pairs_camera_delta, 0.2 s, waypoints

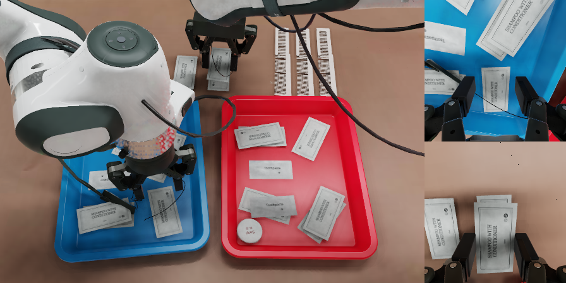R 17 -169 867, -1 51 86, 99 10 -5, 46. L -96 83 722, -1 51 86, 97 -22 14, 56. Camera 702, -1 -51 -86

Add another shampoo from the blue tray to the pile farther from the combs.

R: position x=-1 y=+1 z=+2 rotation rx=-0.2 ry=+0.3 rz=-2.3 grip=-9 | L: position x=+9 y=-3 z=-7 rotation rx=-0.3 ry=+0.7 rz=-0.7 grip=-1
